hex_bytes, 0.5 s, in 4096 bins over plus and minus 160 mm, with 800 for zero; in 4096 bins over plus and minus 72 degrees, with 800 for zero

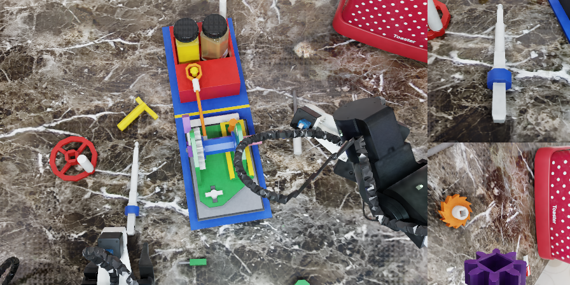R 224 699 291, 13 70 70, 36 -69 63, 21. L -146 802 118, 0 54 84, 100 0 0, 56. Camera 853, -1 93 36, 100 1 0

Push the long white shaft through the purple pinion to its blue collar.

8048048007FE802805FFF7FA84394C7EB7F480CB3F
